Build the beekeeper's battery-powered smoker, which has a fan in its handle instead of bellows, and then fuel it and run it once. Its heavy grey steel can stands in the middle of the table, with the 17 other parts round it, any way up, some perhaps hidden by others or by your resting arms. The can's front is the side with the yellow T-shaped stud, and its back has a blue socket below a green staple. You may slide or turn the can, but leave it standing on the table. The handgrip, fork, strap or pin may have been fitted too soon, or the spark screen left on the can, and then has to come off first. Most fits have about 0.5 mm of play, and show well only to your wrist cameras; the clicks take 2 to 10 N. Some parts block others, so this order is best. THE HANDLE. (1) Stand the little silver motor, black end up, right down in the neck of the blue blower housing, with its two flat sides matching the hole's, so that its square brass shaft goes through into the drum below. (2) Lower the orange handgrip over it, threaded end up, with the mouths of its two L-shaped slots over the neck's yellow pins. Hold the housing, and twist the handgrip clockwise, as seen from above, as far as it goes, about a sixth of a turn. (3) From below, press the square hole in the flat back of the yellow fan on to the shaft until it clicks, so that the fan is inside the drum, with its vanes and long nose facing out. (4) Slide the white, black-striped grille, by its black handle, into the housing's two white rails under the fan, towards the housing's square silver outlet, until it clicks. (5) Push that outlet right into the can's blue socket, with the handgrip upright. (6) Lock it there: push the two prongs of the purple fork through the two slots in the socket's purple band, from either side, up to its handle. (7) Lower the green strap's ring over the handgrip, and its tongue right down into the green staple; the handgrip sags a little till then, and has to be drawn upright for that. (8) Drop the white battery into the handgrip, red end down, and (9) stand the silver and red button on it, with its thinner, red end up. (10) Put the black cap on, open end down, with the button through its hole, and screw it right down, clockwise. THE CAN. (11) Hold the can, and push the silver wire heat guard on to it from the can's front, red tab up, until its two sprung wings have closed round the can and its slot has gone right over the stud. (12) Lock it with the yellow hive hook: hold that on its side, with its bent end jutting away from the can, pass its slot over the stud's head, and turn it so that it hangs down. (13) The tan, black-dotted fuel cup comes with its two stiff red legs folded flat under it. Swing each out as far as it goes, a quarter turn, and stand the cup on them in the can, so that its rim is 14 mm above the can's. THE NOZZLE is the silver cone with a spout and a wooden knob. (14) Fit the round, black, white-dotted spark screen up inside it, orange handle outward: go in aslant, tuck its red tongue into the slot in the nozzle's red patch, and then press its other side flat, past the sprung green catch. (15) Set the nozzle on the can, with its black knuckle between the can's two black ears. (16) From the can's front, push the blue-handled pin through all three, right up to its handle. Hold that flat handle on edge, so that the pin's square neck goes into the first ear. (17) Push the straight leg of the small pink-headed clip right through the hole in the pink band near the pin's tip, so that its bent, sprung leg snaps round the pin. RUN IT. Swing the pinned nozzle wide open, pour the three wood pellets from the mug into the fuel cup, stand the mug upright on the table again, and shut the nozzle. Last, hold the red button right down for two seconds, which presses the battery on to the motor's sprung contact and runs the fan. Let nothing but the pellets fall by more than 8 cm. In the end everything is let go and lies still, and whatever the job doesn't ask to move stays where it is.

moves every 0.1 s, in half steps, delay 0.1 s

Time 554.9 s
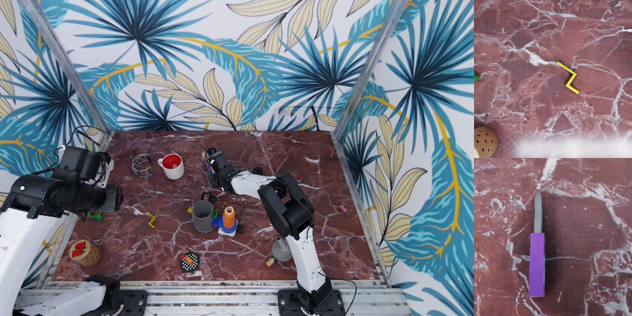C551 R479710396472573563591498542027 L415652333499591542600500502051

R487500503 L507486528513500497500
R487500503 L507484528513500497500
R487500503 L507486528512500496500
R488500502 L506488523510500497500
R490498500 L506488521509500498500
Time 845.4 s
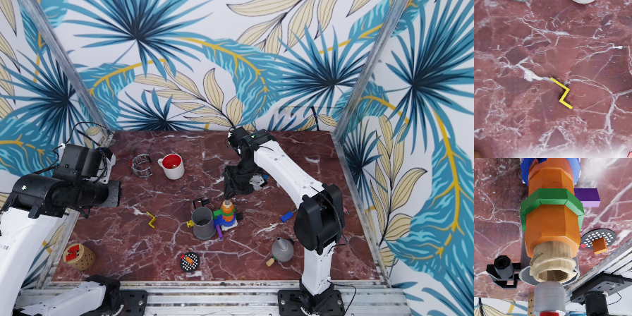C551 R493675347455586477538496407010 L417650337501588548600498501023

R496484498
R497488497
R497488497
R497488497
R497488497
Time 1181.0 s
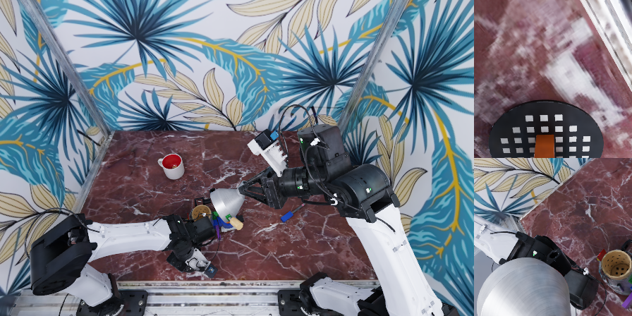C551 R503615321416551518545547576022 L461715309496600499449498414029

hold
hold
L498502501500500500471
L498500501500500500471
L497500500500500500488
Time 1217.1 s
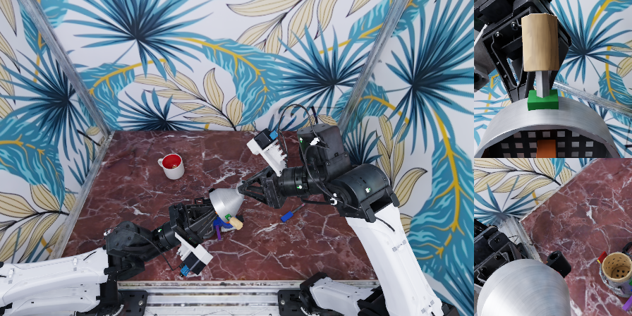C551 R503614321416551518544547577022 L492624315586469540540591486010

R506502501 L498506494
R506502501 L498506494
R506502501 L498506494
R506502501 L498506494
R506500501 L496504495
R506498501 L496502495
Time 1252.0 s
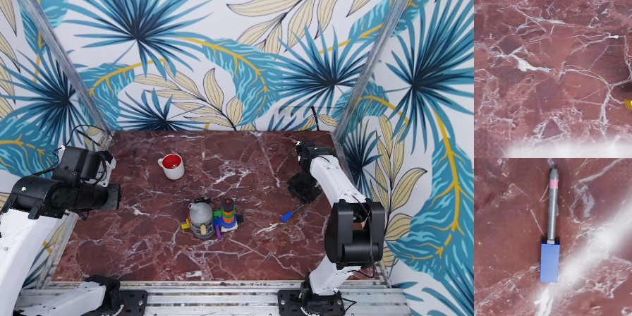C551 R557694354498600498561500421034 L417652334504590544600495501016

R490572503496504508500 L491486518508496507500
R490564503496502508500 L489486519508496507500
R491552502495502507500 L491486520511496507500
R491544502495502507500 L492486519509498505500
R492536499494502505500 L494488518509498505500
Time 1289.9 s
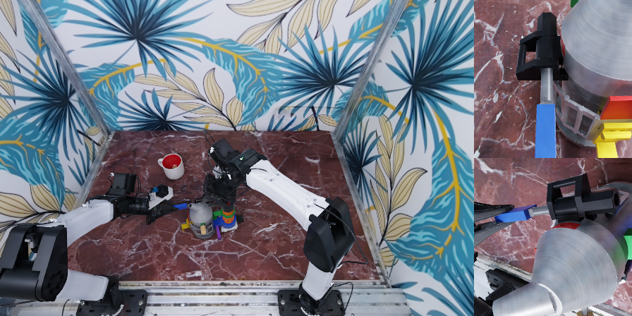C551 R476672341445583492583554489027 L450693347583553518523497403010

L519500505
L519500505
L519500505
L519500505
L519500505
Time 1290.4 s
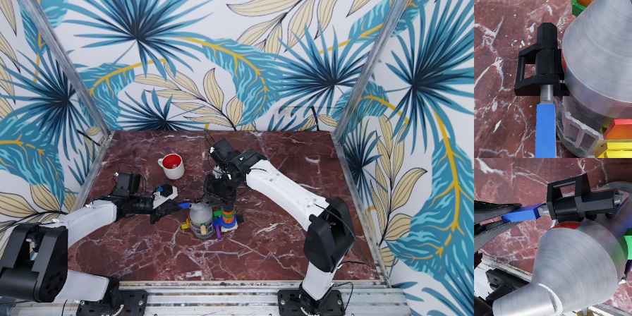C551 R476672341445583492583554489027 L453693347583553519524498403010

L521500506
L521500506
L521500506
L517500505
L511500504
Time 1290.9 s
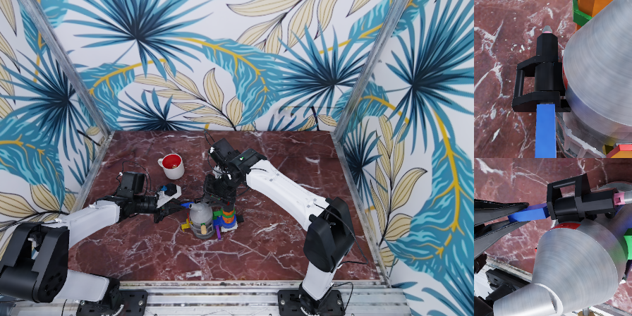C551 R476672341445583492583554489027 L456693348582553519524498403010

L508500504
L508500504
L508500504
L508500504
L508500504
L508500504
L505500503
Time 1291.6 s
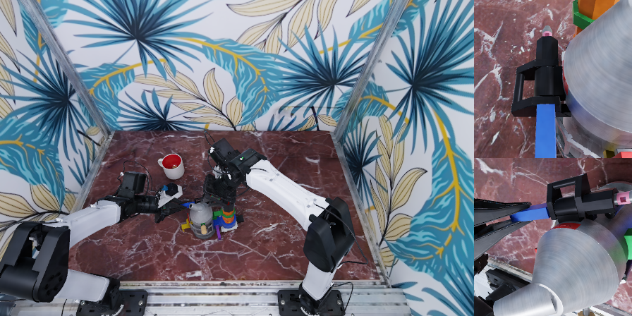C551 R476672341445583492583554489027 L457693348583553519524497403010

L504500502
L504500502
hold
hold
hold
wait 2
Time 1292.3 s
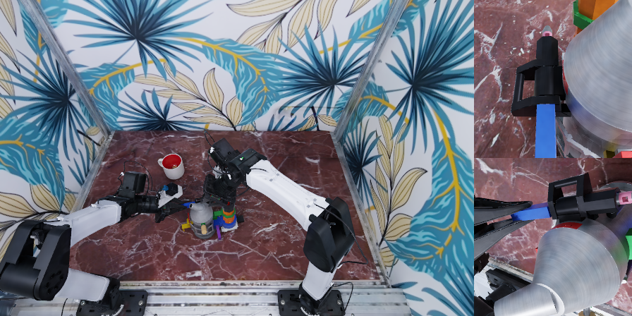C551 R476672341445583492583554489027 L457693349583552519524497403010

hold
hold
L503498500500502500516
L501498502498502501515
L500498500498500501513
L494494505
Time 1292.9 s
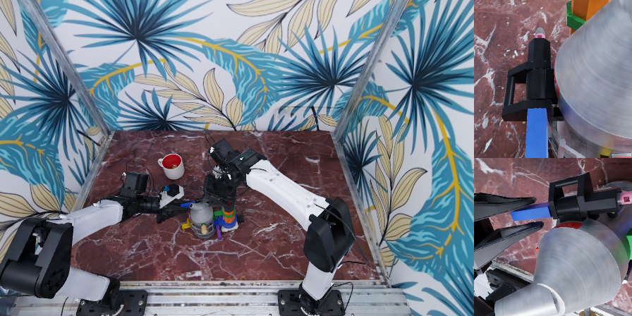C551 R476672341445583492583554489027 L459694348584552516522496402023

L492494506
L492494506
L491494508
L491494508
L491494508
L491494508
L491494508
L491494508
L491494508
L492494506
L494494505
L494494505
L494494505
L494494505
L494494505
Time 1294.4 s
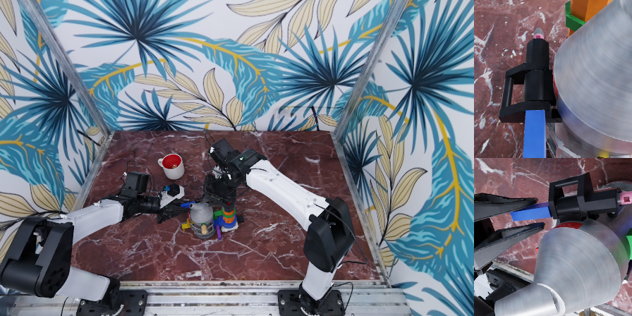C551 R476672341445583492583554489027 L459694348584552516522495403024

L494494505
L494494505
L495496504
L495500504
L495502504
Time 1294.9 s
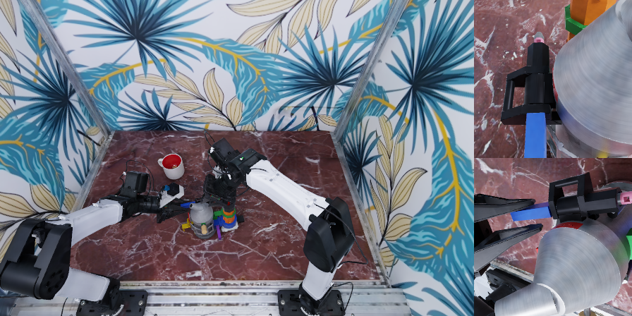C551 R476672341445583492583554489027 L459693348584552516522495402024

L495502504
L495502504
L495502504
L495502504
L495502504
L497502503
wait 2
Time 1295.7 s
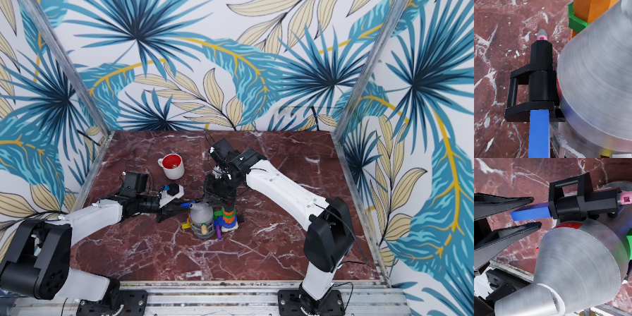C551 R476672341445583492583554489027 L458693348583553517523496403024

hold
R500482500 L482490497
R500466500 L464482493
R513442500497506500500 L451474491
R528430500496512498500 L452470482500502497500
R568452501487532493500 L473480476497506497500
R603476504480548491500 L491490476496506495500
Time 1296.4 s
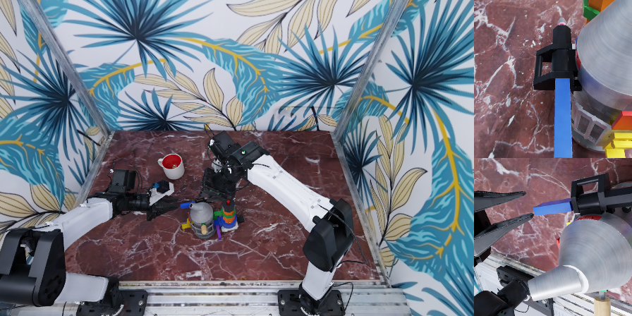C551 R476664342444582494582556489027 L450690349581554522527499404024

R644508509474568487500 L506496479495508494500
R665528510473580486500 L509498485495506494500
R669544512473586486500 L508498488495506494500
R665550516475588485500 L508496491497506493500
R661552521476590486500 L508496491498504494500
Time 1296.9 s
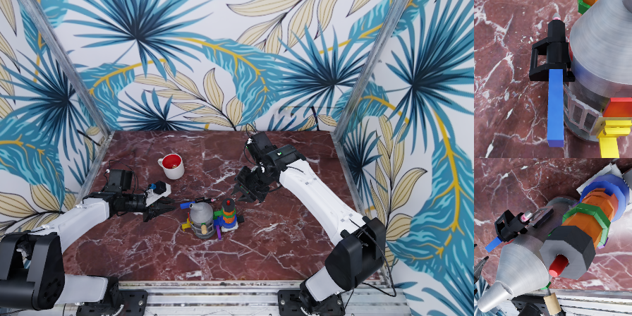C551 R504668345449586504572545446027 L448689348581555521526499403024

R660550523479588486500 L508496491498504494500
R661550521479588486500 L507496492498504494500
R662550518477588485500 L507496492498504494500
R662552516476588486500 L507496492498504494500
R662554513475586485500 L507496492497504493500
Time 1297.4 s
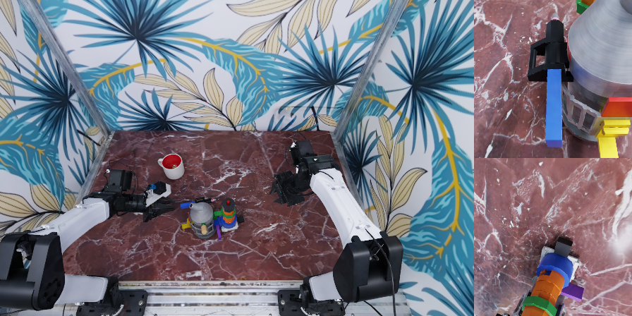C551 R535678350461591515532529410027 L448689347581554521525499403024

R662558510473586486500 L507496492497504493500
R661564508470586485500 L507498492496504495500
R662570506469586484500 L505500493496502495500
R662568503469586484500 L506500495
R662562506469586484500 L505498496
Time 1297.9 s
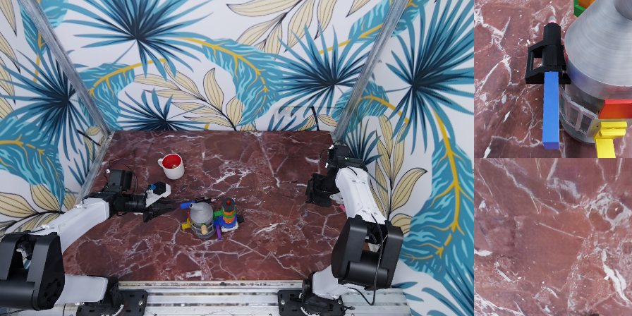C551 R567690355477596517480513403027 L449689347582554520524499403024

R662552510472586481500 L505498496
R654544512475582482500 L505500496
R644540507476578483500 L505498496
R624536500477570485500 L505498496
R609532494479562486500 L505500496
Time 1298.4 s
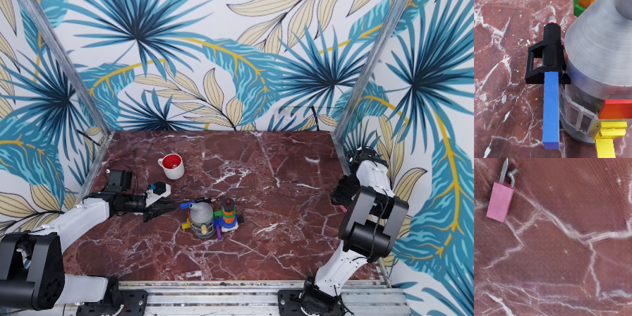C551 R596701359491599510436502424027 L449689347582554520524499403024

R580528487481548489500 L505498496
R560526485482536491500 L505498496
R536524481485524494500 L505498496
R522522480488516494500 L505500496
R516516479491512495500 L505498496
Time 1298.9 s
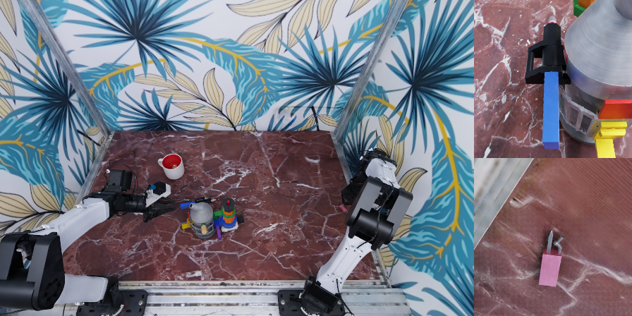C551 R608707361496600505420500440027 L449689347582554520524499403024

R514514479491510495500 L505500496
R510514474489510496500 L505500496
R507514471487508497500 L505500496
R506514469487508500500 L505500496
R505514468487506500500 L505500496
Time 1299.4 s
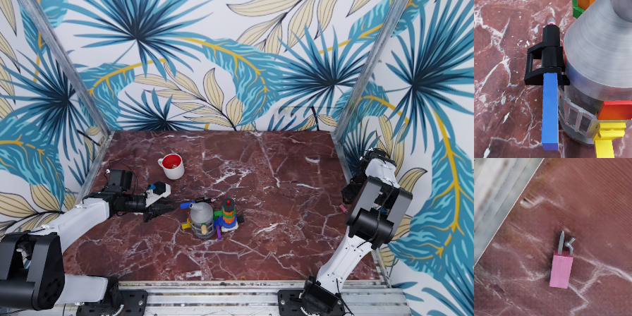C551 R610707362498600507419502441027 L449688347582553520524499403024

R505514468487506500500 L503500497
R505514468487506500500 L503502497
R505514468487506500500
R505514468487506500500
R503510472487506500500 L502504499
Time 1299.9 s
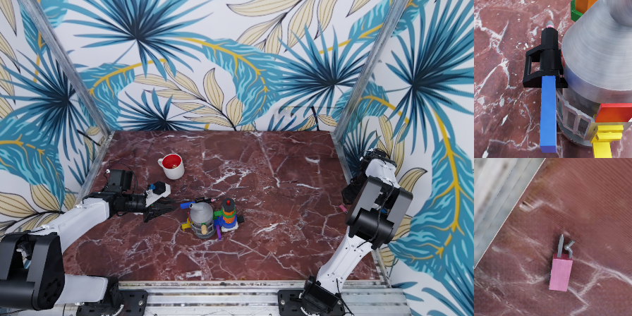C551 R610708362498600506419502442027 L449688347583552519524498403024

R501506479490504500500 L502504499
R497504487493502501500
R497500490 L500504497
R497500493 L500504497
R497500493 L500504497
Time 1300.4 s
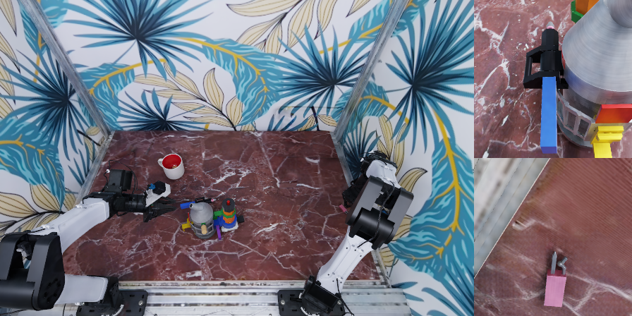C551 R611709359499600503418500443027 L449688347583552519524498403024

R497500493 L500504497
R497500493 L500504497
R497500493 L499504498
R498500494 L499504498
R497500497 L499504498
L500504497
L500504497
L500504497
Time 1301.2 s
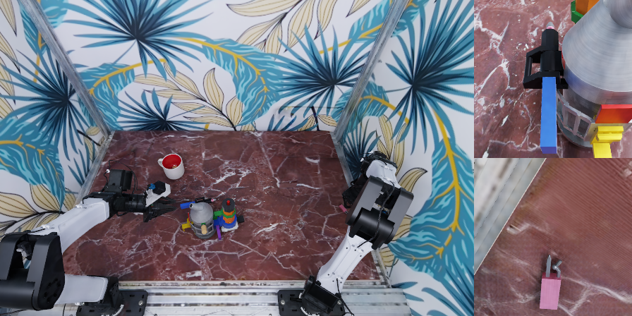C551 R610709359498600501417499444027 L449688347583552519524498403024

R502510499497502503500 L500504497
R505518496493504503500 L500504497
R505524496494504502500 L499504498
R506522501 L499504498
R508508507 L499504498
R508510507 L500504497
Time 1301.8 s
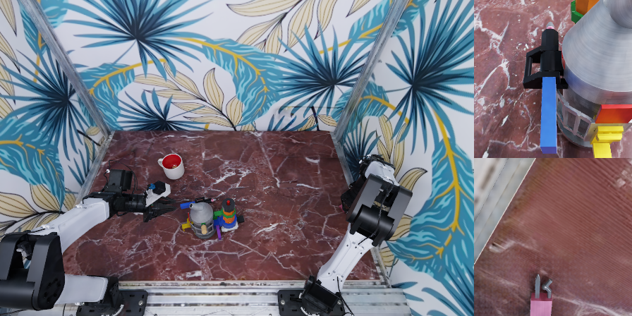C551 R610713357496600497417495445027 L449688347583552519524498403024

R507514505 L500504497
R505518503 L500504497
R505520503 L500504497
R507520505
R505520506
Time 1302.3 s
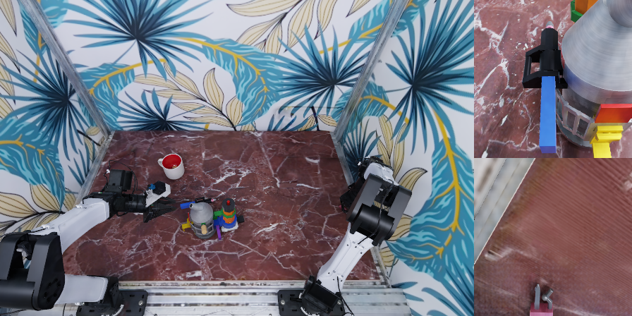C551 R610716357496600497417495445027 L449688347583552519524498403024

R506514508
R506508508
R506504508
R505502506
R507502505
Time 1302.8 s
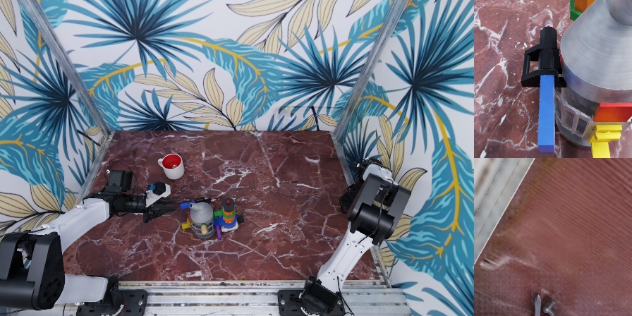C551 R610718357496600497416495445027 L449688346583552519524497403024

R505502503
R505502503
R505502503
R504502505
R505502503
R505502503
R505502503
R505502503
R505502503
R505508503
R503514503
R501512502
R501508502
R503502503
